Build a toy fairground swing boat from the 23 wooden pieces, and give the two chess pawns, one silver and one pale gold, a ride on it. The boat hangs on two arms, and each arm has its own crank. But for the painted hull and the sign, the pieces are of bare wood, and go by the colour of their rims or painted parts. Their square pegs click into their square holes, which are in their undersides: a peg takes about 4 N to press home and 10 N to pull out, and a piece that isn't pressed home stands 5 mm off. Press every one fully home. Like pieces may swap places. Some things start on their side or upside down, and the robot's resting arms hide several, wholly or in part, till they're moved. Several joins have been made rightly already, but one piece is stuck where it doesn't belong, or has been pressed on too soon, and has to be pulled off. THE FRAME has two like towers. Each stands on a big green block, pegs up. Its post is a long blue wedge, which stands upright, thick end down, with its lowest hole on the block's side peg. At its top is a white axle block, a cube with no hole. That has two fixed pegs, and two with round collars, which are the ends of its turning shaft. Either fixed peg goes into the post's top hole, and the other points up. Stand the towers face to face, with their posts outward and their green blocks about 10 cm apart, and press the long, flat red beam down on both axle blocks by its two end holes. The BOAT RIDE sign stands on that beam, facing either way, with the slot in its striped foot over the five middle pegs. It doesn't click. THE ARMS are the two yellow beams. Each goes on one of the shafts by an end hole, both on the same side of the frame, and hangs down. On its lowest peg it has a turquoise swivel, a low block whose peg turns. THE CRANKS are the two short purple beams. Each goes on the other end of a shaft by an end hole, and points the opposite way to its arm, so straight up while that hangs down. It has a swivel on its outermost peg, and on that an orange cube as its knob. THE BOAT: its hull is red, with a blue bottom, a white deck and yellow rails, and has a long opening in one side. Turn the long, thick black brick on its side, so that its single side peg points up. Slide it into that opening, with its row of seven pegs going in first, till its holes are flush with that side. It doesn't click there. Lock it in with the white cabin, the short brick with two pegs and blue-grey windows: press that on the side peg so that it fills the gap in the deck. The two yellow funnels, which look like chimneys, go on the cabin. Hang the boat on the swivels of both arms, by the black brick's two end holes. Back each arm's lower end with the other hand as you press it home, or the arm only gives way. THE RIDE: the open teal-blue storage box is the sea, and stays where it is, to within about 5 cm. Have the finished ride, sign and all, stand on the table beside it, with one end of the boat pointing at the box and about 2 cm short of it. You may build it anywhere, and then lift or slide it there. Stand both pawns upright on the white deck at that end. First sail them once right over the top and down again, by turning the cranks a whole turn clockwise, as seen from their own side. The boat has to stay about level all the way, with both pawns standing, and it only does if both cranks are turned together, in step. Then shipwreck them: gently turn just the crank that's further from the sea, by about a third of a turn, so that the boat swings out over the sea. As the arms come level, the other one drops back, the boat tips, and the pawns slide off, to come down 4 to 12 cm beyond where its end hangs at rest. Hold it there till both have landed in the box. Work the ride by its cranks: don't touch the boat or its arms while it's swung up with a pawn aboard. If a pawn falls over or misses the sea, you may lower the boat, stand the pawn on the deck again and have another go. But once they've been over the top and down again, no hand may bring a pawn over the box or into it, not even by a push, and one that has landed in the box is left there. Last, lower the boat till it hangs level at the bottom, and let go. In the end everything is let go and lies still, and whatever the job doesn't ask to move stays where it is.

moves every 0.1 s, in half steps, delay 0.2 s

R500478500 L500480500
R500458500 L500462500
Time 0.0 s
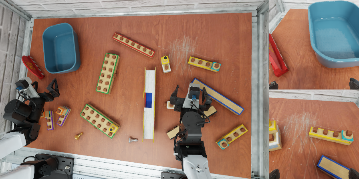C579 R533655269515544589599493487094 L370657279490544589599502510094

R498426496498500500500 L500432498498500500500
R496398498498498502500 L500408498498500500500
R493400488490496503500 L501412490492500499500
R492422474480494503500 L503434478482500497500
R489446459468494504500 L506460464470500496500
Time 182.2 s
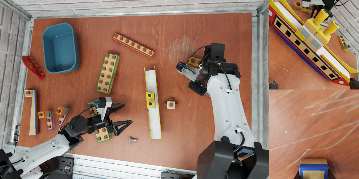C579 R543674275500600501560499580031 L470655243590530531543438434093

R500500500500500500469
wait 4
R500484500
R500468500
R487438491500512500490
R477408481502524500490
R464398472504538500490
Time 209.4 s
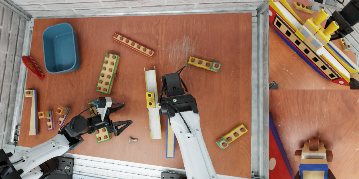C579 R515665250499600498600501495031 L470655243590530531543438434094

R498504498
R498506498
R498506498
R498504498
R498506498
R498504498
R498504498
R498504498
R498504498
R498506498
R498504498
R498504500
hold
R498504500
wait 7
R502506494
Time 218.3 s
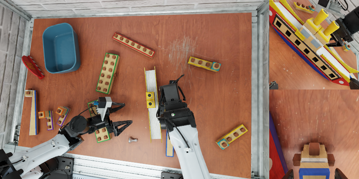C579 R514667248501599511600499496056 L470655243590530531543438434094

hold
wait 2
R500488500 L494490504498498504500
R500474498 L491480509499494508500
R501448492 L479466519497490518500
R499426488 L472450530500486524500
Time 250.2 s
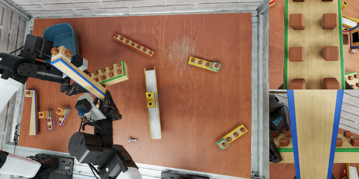C579 R454624262483536592595483525032 L438635272569571486518464409064

R489496511
R489494511
R489496511
R489496509
R489496509
R489496509
R491496511
R491496511
R489496509
R489496509
R489496509
R491496511
R489496509
R489496509
R489496509
R491496511
R491496511
R491496509
R491494509
R491492509
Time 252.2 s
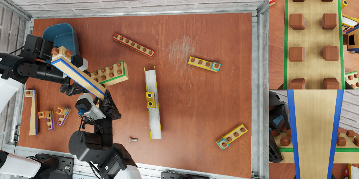C579 R454626262482537591595483525031 L438635272569571486519464409064

R489490513
R487488519
R489490517
R497496510
R502504502
R502504502
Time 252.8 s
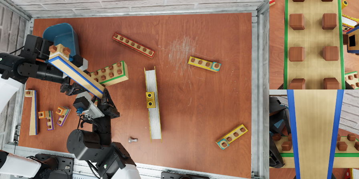C579 R453625263482536591595484525031 L438635272569571486519464409064

R502504504
R502506504
R502506506
R502506504
R502506504
R502506504
R502506502
R502506502
R502506502
R502506502
R502506502
R502506502
R502506502
R502508500
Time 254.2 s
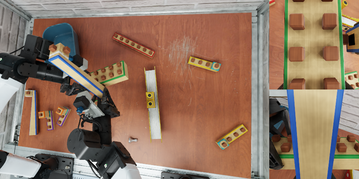C579 R453624264481536592595484526031 L438635272569571486519464409064

R502506500
R500506498
R500504500
R500504500
R500504500
R500504500
R500504500
R500504500
R500504500
R500504500
R500504500
R500504500
R500504500
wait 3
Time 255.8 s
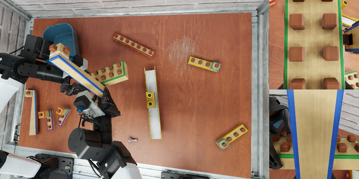C579 R453625264481536591595484526031 L438635272569571486519464409064

hold
R502502500
hold
R500502502
hold
R498500504
R498498504
R498498504
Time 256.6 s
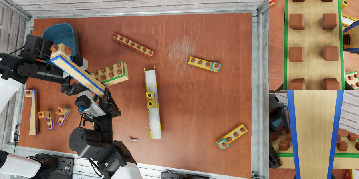C579 R453626264482536591595483526032 L438635272569571486519464409064

R498496504
R496496504
R496496504
R496496506 L502498498
R499498510 L504498494
R497498510 L504496494
R497496510 L504496496
R497492508 L504492496
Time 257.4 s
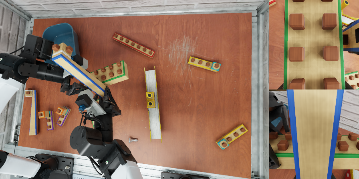C579 R453627265482537591595483526032 L438635272569571487519465408064

R496488506 L502492498
R496488504 L502492498
R496488506 L502492498
R496490506 L502492498
R496488506 L502492498
R496488506 L502492498
R496488506 L502492498
R496488504 L502492498
R496488504 L502492498
R496490504 L504494496
R496490504 L504494496
R498492504 L504496496
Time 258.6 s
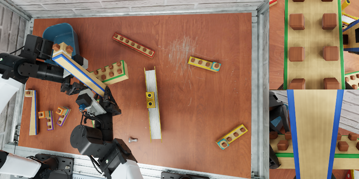C579 R453627265481537591595483526032 L438635272568572487519465408064

R498492504 L504496496
R498492504 L504496496
R498492504 L504496496
R498492504 L504496496
R498492504 L504496496
R496492504 L504496496
R496492504 L504496496
R498492504 L504496496
R498494504 L504498496
R498494504 L504498496
R498494504 L504498496
R498494504 L504498496
R498494504 L504498496
R500492496 L504498496
R501490490 L504498496
R503490484 L502498496
R505488480 L502498496
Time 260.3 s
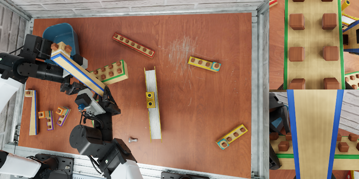C579 R453626266481536591595483526031 L438635273569572487519465408064

R506486476 L502498496
R510486475 L502498496
R510486475
R511488477
R511490477 L500502504
R511492477 L500504504
R511492477 L500504506
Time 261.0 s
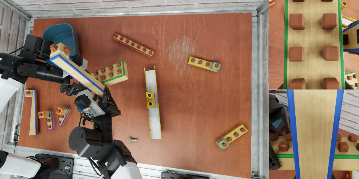C579 R453626265481537591595483527031 L438635271570570486519463409064

R509492479 L498504506
R509492479 L498504506
R509492479 L498504506
R509494479 L496504506
R509494479 L496504506
R509494479 L496504506
R509492479 L496504506
R509494479 L496504506
R507494484 L497504508
R507500486 L495506512504496504490
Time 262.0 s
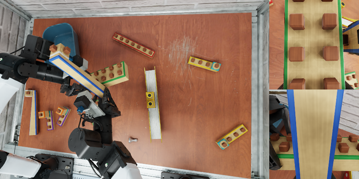C579 R453625264482536591595482526031 L438634271570570485518463409064

R507502486 L493506512504496504490
R507502486 L493506512504496504490
R507502486 L493506512504496504490
R507502486 L493506512504496504490
R507502486 L493506512504496504490
R505500486 L493506510504496504490
R503498490 L493506508504496504490
R504500496 L493506508502496504490
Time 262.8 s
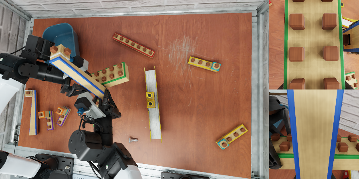C579 R454625263482536591595483526031 L439634270570570484517463409064

R504502498 L492504507502496504490
R504504498 L492502507
R502504498 L492502507
R502504498 L492502505
R502504498 L492502505
R502504498 L492502505
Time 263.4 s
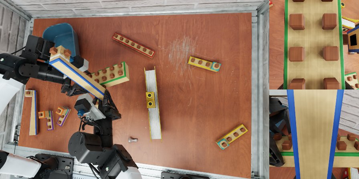C579 R454624262482536592595484526032 L439635271570570485517464408064

R502504498 L492502505
L492504505
L492504505
L492504505
L492504505
L492504503
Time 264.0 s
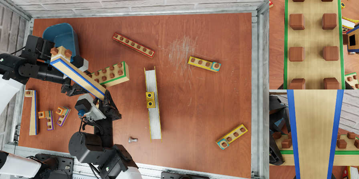C579 R454625262482536591595483525031 L439634271570570485517464408064

R498498502 L492504505
R496500504 L490504505
R496500506 L494502502
R495500508 L498500502
R495500508
R493500510
R493502510
R493502512
R493502512
R493502512
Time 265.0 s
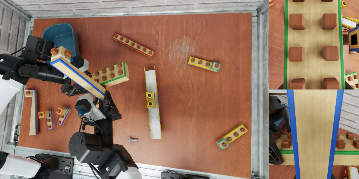C579 R454625262482536591595483526031 L439635271570570486518464409064

R493502512
R493502514
R493502512
R491498511
R491494509
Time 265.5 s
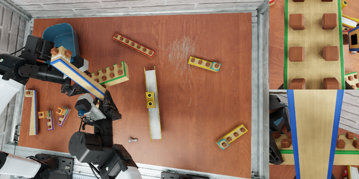C579 R454625262482537591595483526031 L438635271569571486519464408064

R491492509
R491494509
R491494509
R493494508
R493494508
R493494508
R491494509
R493494508
R493494508
R492494507
R492494507
R492494507
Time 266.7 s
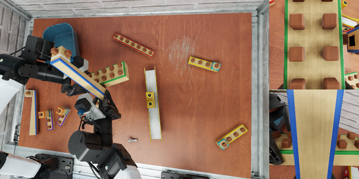C579 R453625262482537591595483526031 L438635271569571486519464408064

R492496507
R492496507
R492496507
R492496507
R492496507
R494496504
R496496504
R496496504
R496494506
R497494510
R499496508
R500498506
R500500504
R500500504
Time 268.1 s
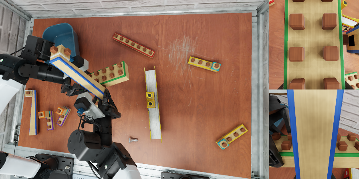C579 R453625263482537591595483525031 L438635271569571486519464408064

R500500504
R500500504
R500500504
hold
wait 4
R502504500
